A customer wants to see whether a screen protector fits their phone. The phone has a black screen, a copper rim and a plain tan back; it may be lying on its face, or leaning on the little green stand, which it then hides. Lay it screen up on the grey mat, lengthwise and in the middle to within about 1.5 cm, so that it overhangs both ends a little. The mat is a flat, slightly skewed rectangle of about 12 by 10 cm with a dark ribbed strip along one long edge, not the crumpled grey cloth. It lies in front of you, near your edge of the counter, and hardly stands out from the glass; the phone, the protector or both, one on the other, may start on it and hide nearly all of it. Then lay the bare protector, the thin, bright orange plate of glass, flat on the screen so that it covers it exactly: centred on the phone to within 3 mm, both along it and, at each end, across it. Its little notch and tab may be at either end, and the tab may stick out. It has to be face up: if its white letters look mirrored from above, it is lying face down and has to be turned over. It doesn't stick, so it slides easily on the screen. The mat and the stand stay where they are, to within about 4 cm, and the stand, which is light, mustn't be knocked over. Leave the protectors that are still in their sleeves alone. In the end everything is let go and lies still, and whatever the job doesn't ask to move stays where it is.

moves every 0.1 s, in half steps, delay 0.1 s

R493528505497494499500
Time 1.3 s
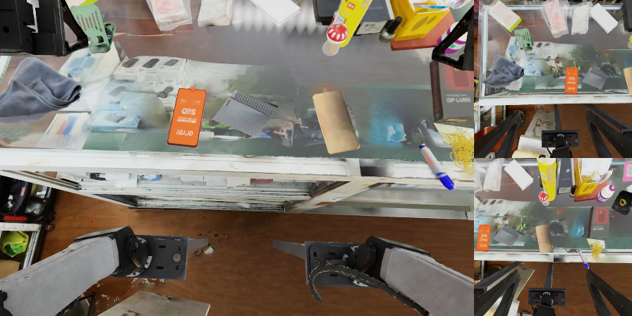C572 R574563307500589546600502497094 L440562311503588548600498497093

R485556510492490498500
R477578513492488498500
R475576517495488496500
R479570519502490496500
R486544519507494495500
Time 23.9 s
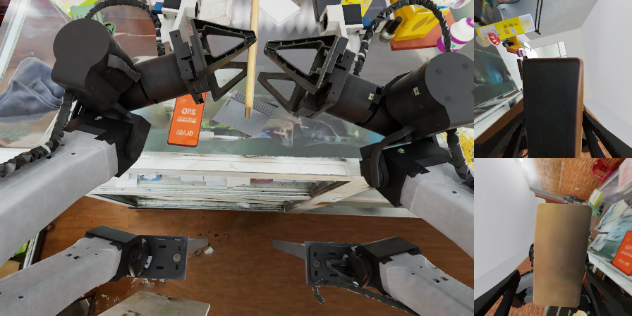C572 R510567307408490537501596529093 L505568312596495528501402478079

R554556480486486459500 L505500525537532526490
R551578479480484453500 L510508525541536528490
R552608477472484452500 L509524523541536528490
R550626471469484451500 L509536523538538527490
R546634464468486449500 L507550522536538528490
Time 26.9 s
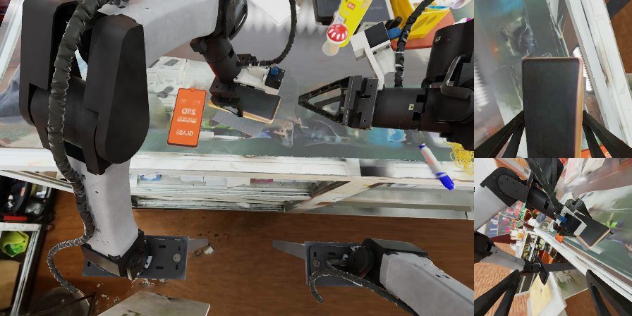C572 R529589304414542529550580532093 L505629327538591485465499406079

R497498492495498503500 L493518483503508505490
R497498492496498505500 L498514482499506503490
R498498494 L499514481
R498498494 L499514481
R498498494 L498518479496502501490
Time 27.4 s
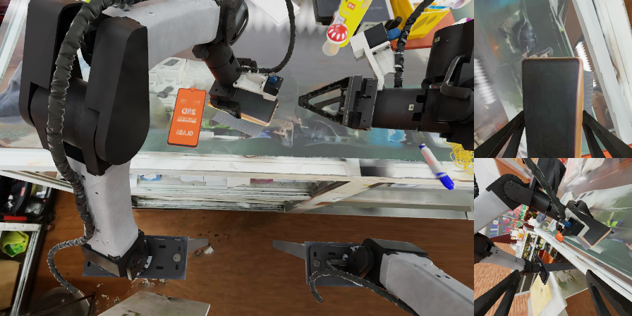C572 R529589304414542529550580532093 L504632328536593488462503407079

R498498494 L497520478494502502490
R498498494 L497514478493502500490
R498498494 L500510478493502500490
R499500496 L499508477491502501490
L497508475491502501490
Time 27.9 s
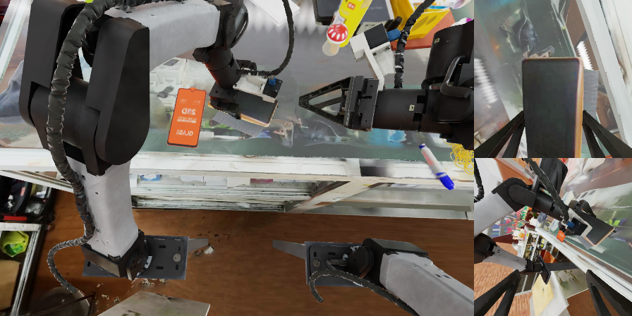C572 R528589303413541528549582531093 L504634328536593490462504407079

L497508475491502501490
L497508475491502501490
L497508475491502501490
L497508475489502502490
L496508473489502502490
L497506475491502501490
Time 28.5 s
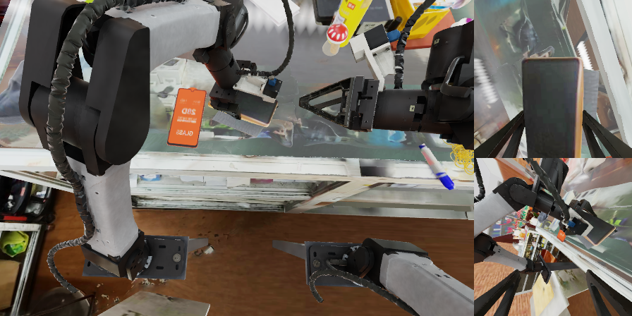C572 R528589303413541528548582531093 L504634328536593490462504408079

L496506476491502501490
L497506478491502501490
L498504479491502501490
L499502481491502501490
L499502481491502501490
L498502479491502501490
L498502482491502501490
L498502482491502501490
L498502482493502500490
L499502481493502500490
L498502482493502500490
L498502482493502500490
L503504479493502500490
L507504476492502503490
L512506472492502503490
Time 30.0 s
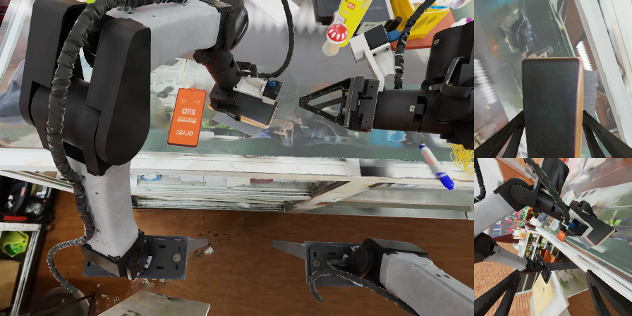C572 R528589303413541528548582531093 L504635327535593489461504408079

L512506472494502502490
L507506478494500502490
L499504484494498502490
L497500488494496502490
L497500488494496502490
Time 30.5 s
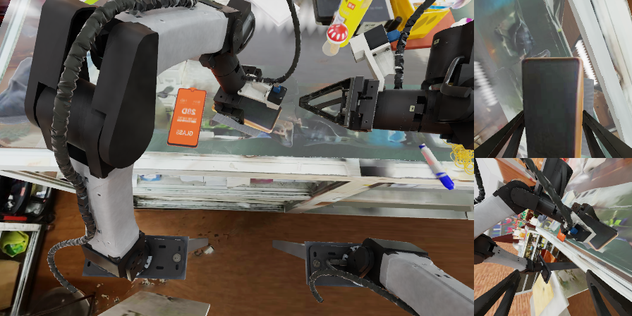C572 R528589303413541528548582531093 L506635325535593488459503409079

L497500488494496502490
L497500488494496502490
L497500488494496502490
L497500488494498502490
L497500488
L498500489
L499500491
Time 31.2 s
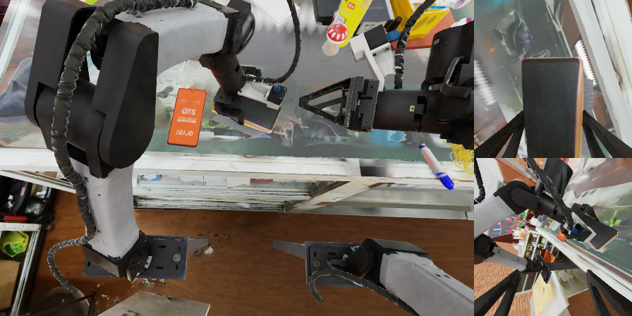C572 R528589303413541528548582531093 L506635325534593487460502408079

L499500491
L499500491
L499500491
L499500491
L499500491
L499500491
L498500494
L499498496
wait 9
L494498499
L488496501
L484494501
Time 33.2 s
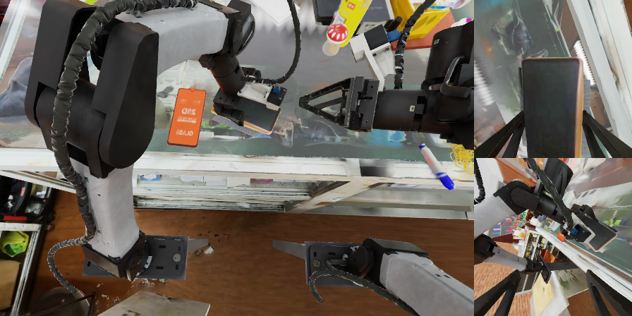C572 R528589303413541528548582531093 L506635324534593486460501408079

L485492503
L486494505
L491494508
L492494510
L495494511
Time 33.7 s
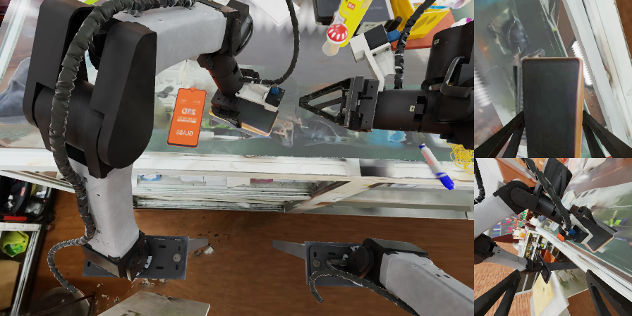C572 R528589303413541528548582531093 L504635323533593484460498408079

L495494511
L495494511
L495494511
L496494512
L498494511
L500496510
L501496509
L503496508
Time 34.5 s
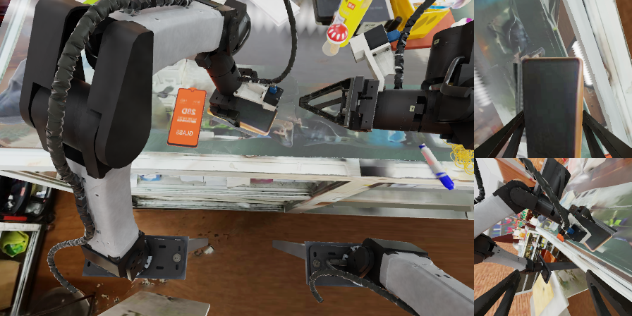C572 R528589303413541528548582531093 L503635323533593484460499408079

L503496508
L503496508
L503496508
L503496508
L503498508
L503498508
L503498508
L503498508
L502504506
L501508504500500500490
L502508503
L501508502
L501508502500500500516
L501508502500500500516
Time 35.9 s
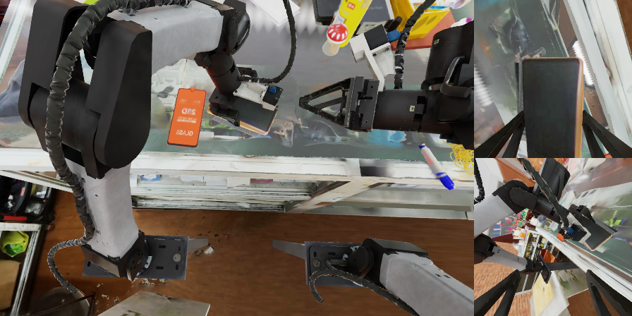C572 R528589303413541528548582531093 L503635324533593485460499408080

L501508502500500500512
L501508502
L499510503
L499510503
L503478508508500497500
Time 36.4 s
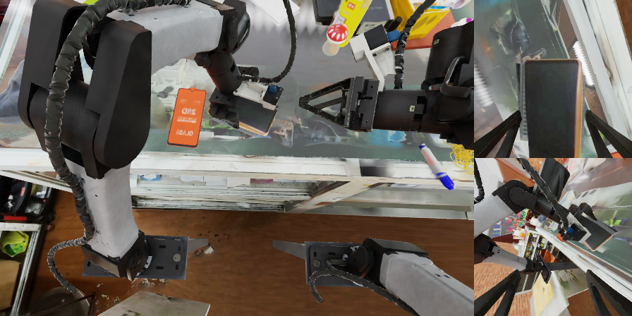C572 R528589303413541528548582531093 L504634324534593485460500408093

L505448514515500494500
L505438514515486494500
L502444513512472497500
L492472506502458499500
L484496501494448502500
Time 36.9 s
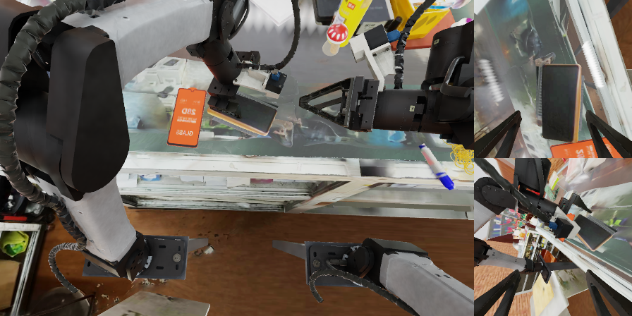C572 R528589303413541528548582531093 L505623326539592496465510407093

L477506501492440503500
L470502506493436505500
L464496510496436505500
L460494513498434504500
L454498510498434504500
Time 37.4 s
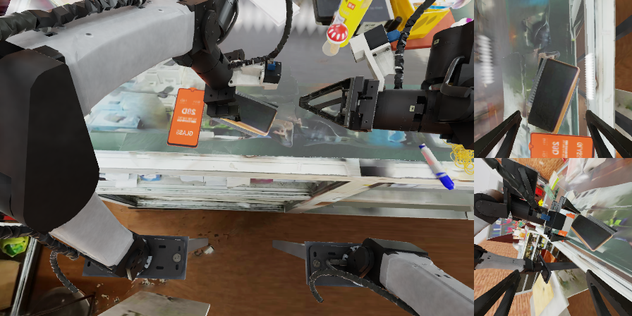C572 R528589303413541528548582531093 L501620323540592504496506400093

L450502508496434505500
L445504508496434505500
L444504510499434506500
L442506508499436506500
L442506508499436506500
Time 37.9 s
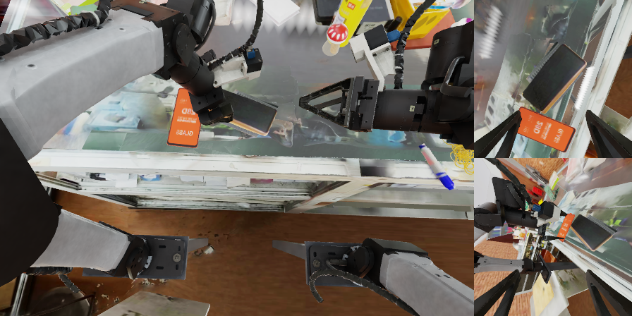C572 R528589303413541528548582531093 L492618320536592515532503405093

L441506509499434506500
L438508508499434506500
L438510506499434506500
L440512507499434506500
L442514508499434506500
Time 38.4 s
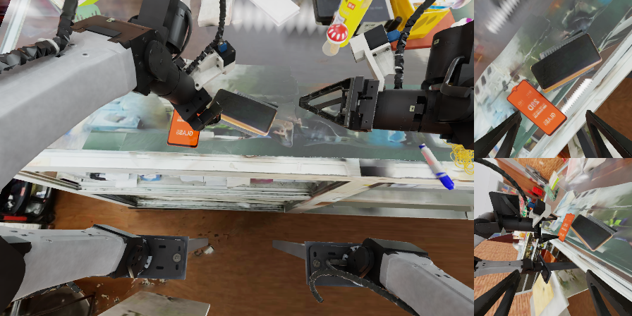C572 R528589303413541528548582531093 L482616318529593524563500422093

L442514508499434506500
L445516508499434506500
L448518509499434506500
L454520510499434506500
L456522510499434506500
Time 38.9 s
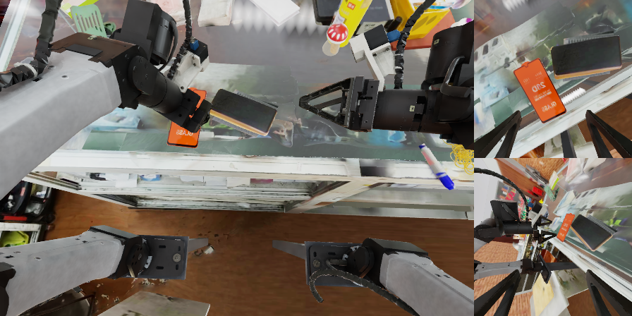C572 R528589303413541528548582531093 L474618316520594529586498449093

L463524513499432506500
L467524515500432507500
L474530515503446508500
L480534516503462508500
L485538513503476508500
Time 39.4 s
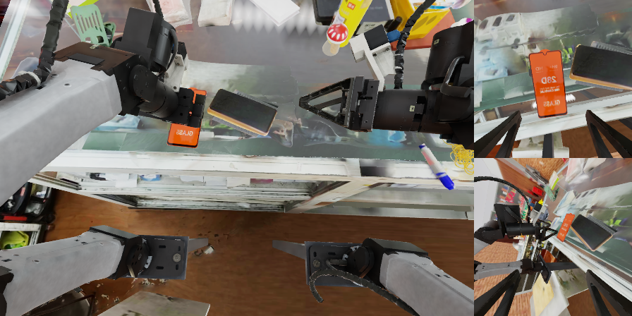C572 R528589303413541528548582531093 L469620316510594531598496480093

L491534516503484508500
L491536516501488509500
L493538515501490509500
L492540513501490509500
L492536510501490509500
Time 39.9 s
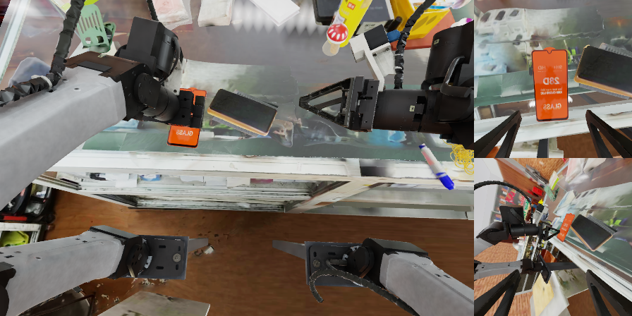C572 R528589303413541528548582531093 L469624316509594532599496487093

L492528513502492511500
L492524513502494511500
L493522512502494511500
L491522508500494510500
L491522508500494510500
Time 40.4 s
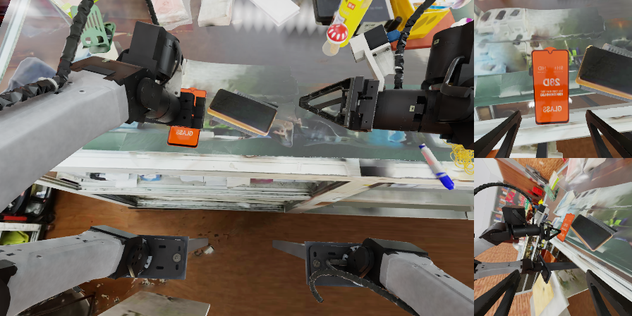C572 R528589303413541528548582531093 L469625317508594533599496488093

L491522508500494510500
L491522508500494510500
L491522508500494510500
L491522508500494510500
L492518506500496510500
L493510505502496506500
L495504503
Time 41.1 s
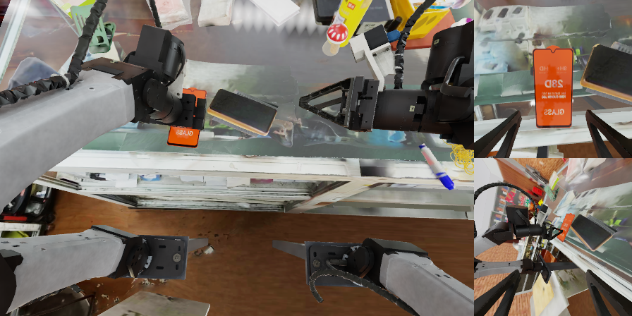C572 R528589303413541528548582531093 L468627317504594533599499489093

hold
hold
hold
hold
L502518496
L504530495
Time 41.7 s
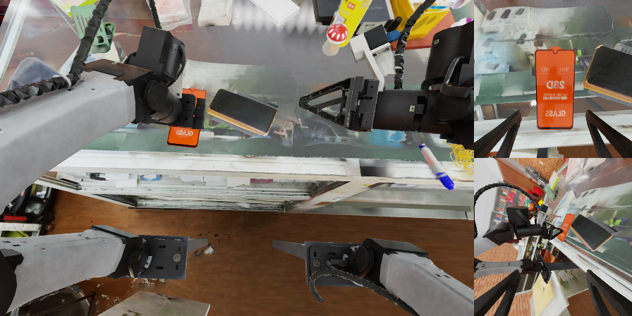C572 R528589303413541528548582531093 L468628318503594534600500490093

L505538494
L504530499
L505520507
L504516509
L503516508
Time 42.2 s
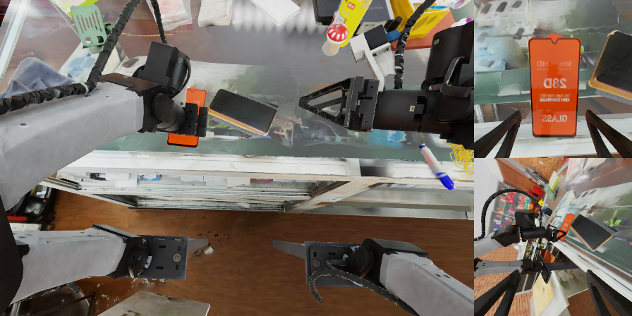C572 R528589303413541528548582531093 L468634316503595532600500490093

L502516503
L502516503
L502516503
L502514503
L502510503
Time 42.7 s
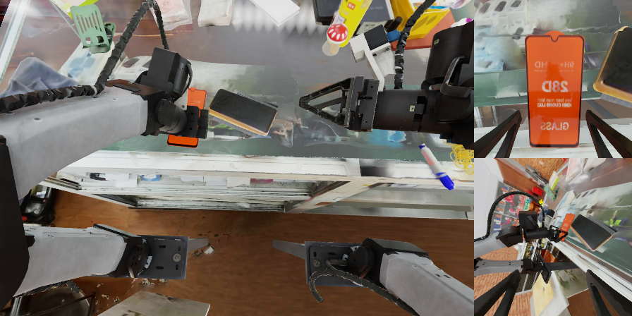C572 R528589303413541528548582531093 L468637317503594534600500491093

L500510500
L501510497
L499510496
L500510493
L500510493
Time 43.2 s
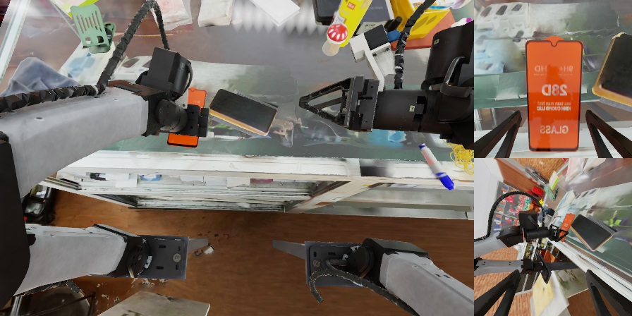C572 R528589303413541528548582531093 L469637318503594535600500491093

L500510493
L500510493
L500510493
L500510493
L498510494
L498510494
L500510493
L500510493496502501495
L498510494496502501495
L497510492496502501494
L499510491494502502494
L498510489494502502494
L498510489494502502494
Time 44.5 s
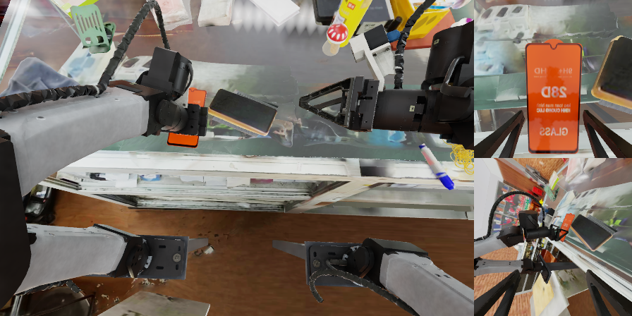C572 R528589303413541528548582531093 L469637318503593536600500491084

L497510488494502502494
L497510488494502502494
L495510486494502502494
L497510485492502503494
L497510485491502501494
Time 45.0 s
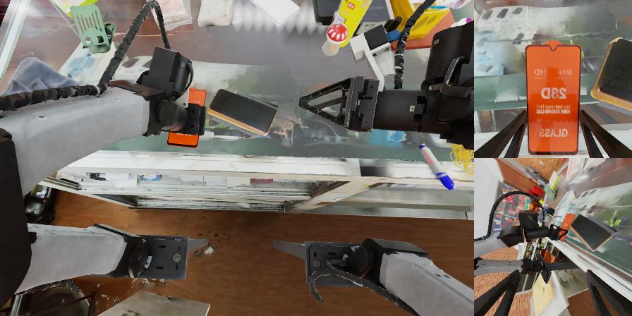C572 R528589303413541528548582531093 L469637319503593537600500491074

L497510485491502501494
L496510483491502501495
L497510485491502501495
L497506488494500502507
L497500492496500501500
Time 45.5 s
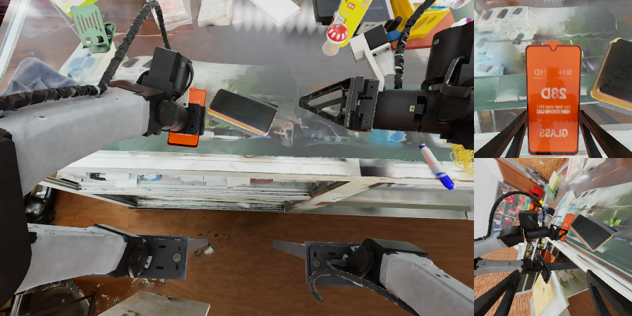C572 R528589303413541528548582531093 L469637319503593537600500491073

L497500492
L497500492
L497500492
L497502492
L497500492
L497500492
L497500492
L497500492
L497500492
L498500494
L499500496
L499500496
hold
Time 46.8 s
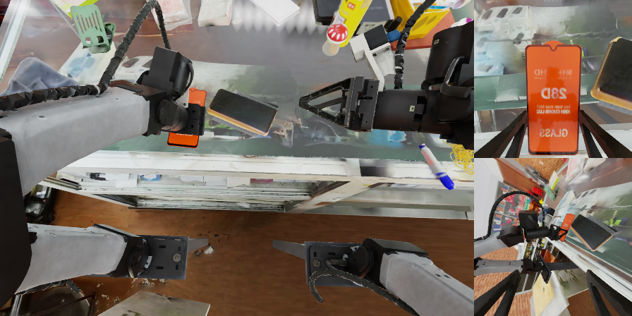C572 R528589303413541528548582531093 L469637319503593536600500491073

hold
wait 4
R498492504498502508500 L505470507509500496500
R497488507498504518500 L506442515522500493500
R498488504500502517500 L506442515522500493500
R494464516500504529500 L511434527524502479500
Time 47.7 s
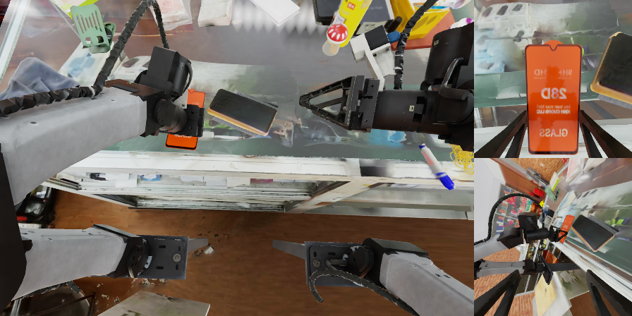C572 R528589303412538528546584529093 L468634317503593536600500491073

R490436528502504538500 L516436528523502467500
R482412541501506548500 L524430525519504453500
R477392547502506552500 L534422521519508446500
R467386547503506554500 L549414515515510441500
R458382545506504554500 L560406510514512439500
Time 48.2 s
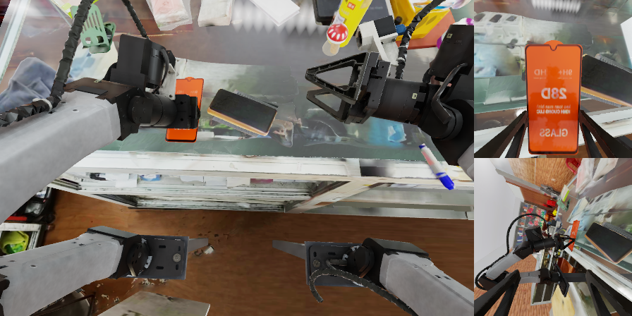C572 R527582310407518533526594521093 L470625318522589541598480492073

R448400533508504548500 L566394508516512438500
R438418526508504543500 L568382511519510439500
R449434518508506533500 L556394515519508450500
R473440514513510523500 L555394513518508452500
R497446514515512514500 L556392510516506453500
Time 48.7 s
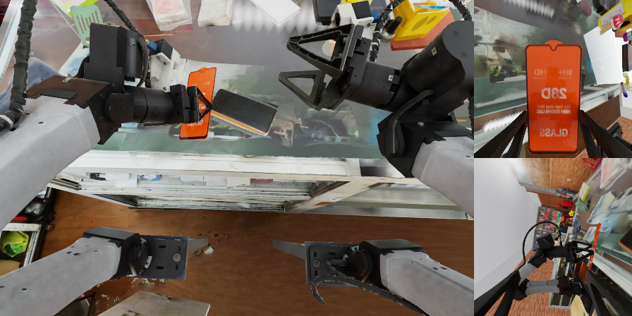C572 R516573313405499530505598517093 L480613315549578539586451487073

R503464512513512508500 L550396512517504457500
R504476509509510506500 L553388510519504453500
R504482509508508504500 L558382507519506450500
R503484508508508504500 L556388508520506455500
R503486508508508502500 L559382508522508451500
